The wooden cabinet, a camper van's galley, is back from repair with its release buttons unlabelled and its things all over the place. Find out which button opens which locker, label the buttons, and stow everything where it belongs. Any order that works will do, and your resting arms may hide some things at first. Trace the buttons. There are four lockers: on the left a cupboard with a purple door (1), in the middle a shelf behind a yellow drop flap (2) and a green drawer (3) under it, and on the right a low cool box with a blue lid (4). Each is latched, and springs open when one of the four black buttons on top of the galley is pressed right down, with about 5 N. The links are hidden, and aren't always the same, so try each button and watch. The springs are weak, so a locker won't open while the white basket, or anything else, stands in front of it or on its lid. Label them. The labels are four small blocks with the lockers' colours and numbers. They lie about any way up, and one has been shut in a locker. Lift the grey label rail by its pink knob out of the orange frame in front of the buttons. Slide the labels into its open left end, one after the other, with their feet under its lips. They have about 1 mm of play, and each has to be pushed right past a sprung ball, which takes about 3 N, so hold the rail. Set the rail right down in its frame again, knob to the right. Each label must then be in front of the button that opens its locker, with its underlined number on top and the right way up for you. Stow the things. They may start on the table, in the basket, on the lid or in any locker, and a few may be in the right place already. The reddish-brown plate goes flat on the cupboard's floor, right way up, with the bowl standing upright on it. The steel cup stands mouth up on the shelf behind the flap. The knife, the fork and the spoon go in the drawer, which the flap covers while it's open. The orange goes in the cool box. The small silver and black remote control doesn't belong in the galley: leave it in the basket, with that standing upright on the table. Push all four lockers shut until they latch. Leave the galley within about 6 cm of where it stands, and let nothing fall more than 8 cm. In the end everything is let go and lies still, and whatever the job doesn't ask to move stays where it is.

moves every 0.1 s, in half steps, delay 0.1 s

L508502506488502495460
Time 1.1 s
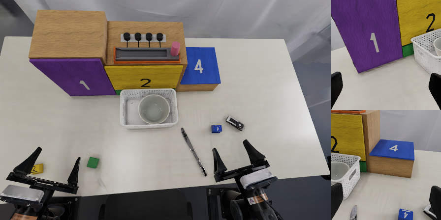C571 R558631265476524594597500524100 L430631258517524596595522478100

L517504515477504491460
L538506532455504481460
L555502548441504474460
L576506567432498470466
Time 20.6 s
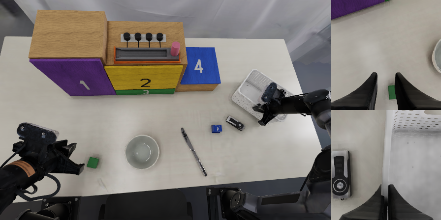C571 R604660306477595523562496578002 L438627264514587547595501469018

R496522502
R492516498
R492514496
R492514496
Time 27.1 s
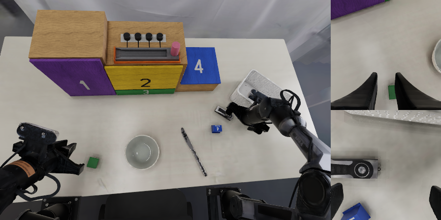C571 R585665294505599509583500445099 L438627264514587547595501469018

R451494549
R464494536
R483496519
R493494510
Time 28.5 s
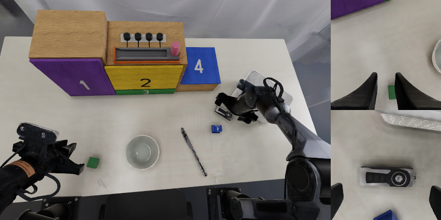C571 R576665302505599510584501446099 L438627264514587547595501469018

R504552502
R504556502
R504550502
R504546502
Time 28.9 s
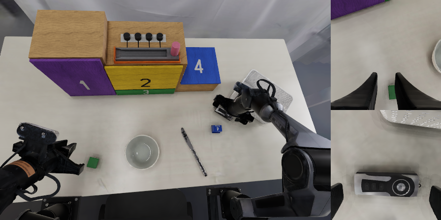C571 R576672303506599509584500446099 L438627264514587547595501469018

R502530500
R502516498
R502508498
R502504498
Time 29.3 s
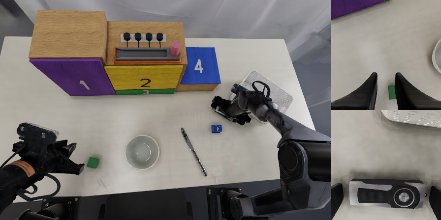C571 R576676303506599509584500446099 L438627264514587547595501469018

R502504498
R502504496
R502504496
R502504498
hold
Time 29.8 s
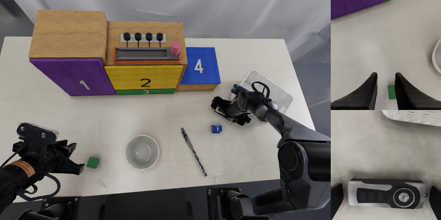C571 R576677303506599509584500446099 L438627264514587547595501469018

hold
hold
hold
R500500500500500500460
R500500500500500500460
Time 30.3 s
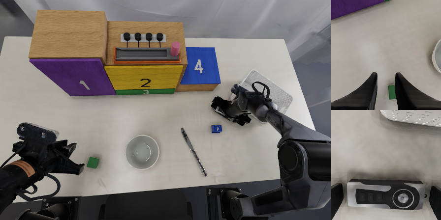C571 R577677303506599509584501446092 L438627264514587547595501469018

R500500500500500500460
R500500500500500500460
R500500500500500500460
R500500500500500500460
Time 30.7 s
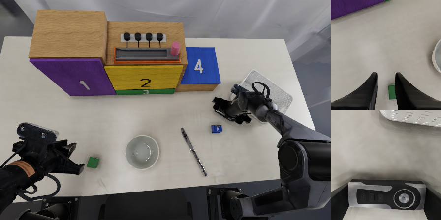C571 R577677303506599510584501446079 L438627264514587547595501469018

R500480500
R500462500
R500452500
R500448502
R500462504
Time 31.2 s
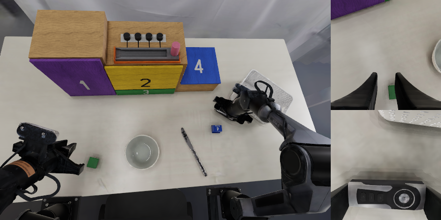C571 R577673303506599509584500445079 L438627264514587547595501469018

R498476504
R498484506
R498486506
R498486508
